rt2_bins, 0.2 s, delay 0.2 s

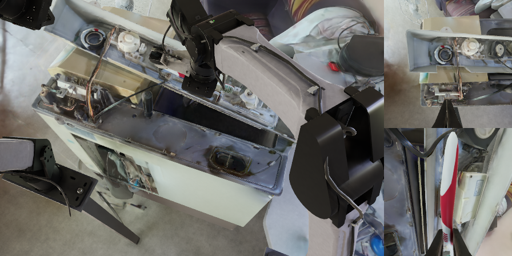R 316 48 137, 35 15 -93, 93 3 36, 13. L 259 363 260, 52 0 -85, 0 -100 0, 0. Camera -76 -77 705, 42 16 -89, 36 -93 0

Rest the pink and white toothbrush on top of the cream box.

0 137 130 122 128 129 127 230 128 128 128 128 128 128 255
